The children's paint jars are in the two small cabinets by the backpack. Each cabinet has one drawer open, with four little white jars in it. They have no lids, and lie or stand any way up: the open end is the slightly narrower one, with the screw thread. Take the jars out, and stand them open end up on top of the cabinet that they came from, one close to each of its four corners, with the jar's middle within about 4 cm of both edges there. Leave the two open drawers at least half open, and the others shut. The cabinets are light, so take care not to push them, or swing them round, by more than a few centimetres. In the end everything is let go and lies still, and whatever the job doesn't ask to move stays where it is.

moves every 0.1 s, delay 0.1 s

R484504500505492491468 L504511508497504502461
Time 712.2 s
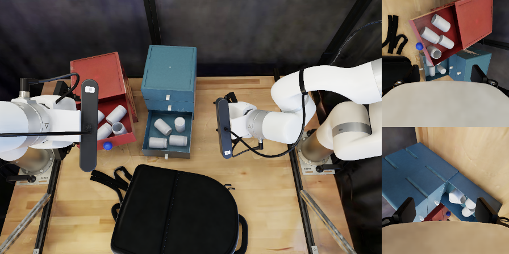C564 R523693357445567550511565425089e645598332 L432638326506587550506450586089e326601307

R467508501510485483467 L509522515494507505461
R465507501510481479475 L508528520490511508471
R471505499511478476493 L509526518487515509490
R475504500511477477500 L507524518486516509500
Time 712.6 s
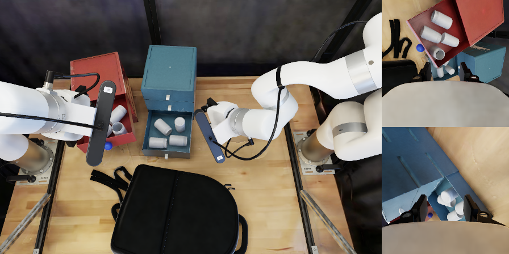C564 R513696358453574547547567442057e631595335 L436646331505592539524461589052e328600310

R477505499509475477500 L506523518485517509500
R479505501508475478500 L505525516485517507500
R479504502508475479500 L505527515485517506500
R479506502507474478500 L503532513487516505500
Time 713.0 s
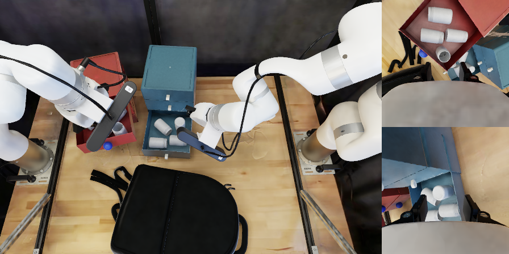C564 R504699357463583542584549477057e618594338 L439656337502598518552484584051e332597316

R478507503506473478500 L503535512488514503500
R478510505505472479500 L500539508491510503500
R478513505504471480500 L498541506494506502500
R486508504502484489500 L498525501497503501500
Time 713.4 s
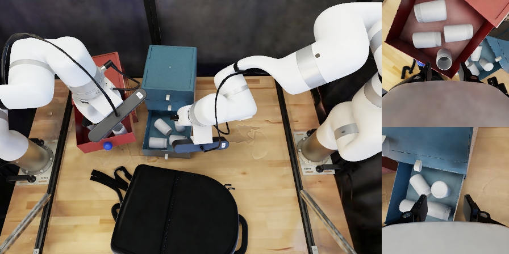C564 R496703358476590536596517522057e606595339 L441670342500600503567498574051e336595321

R494501502500497498500 L497509500
R498498500
hold
hold
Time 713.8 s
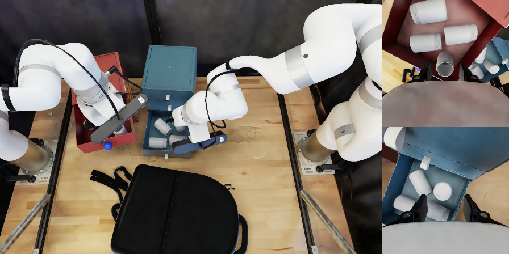C564 R493704359478591535595511530057e602596339 L440675342499600501568500573051e337595321

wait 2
L500514500
L501528500
L497533499
L497528499
L498521499
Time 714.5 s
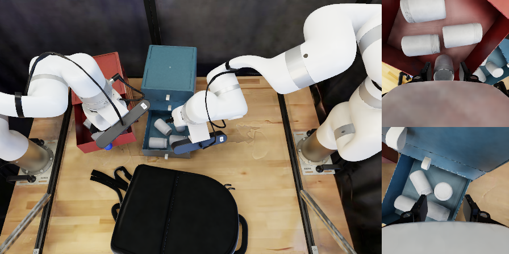C564 R493704359478591535595511530057e602596339 L441684342500600501568499573051e338595322

L498518499
L499510499
L498504499
hold
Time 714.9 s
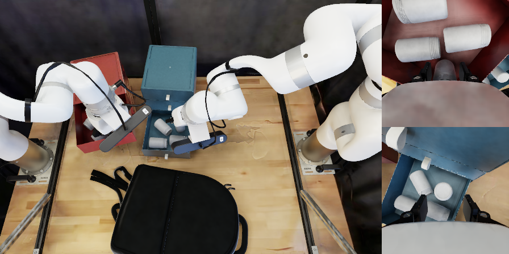C564 R493704359478591535595511530057e602596339 L440690342499600501568500573051e339595322

hold
L500500500500500500460
L500500500500500500460
L500500500500500500460
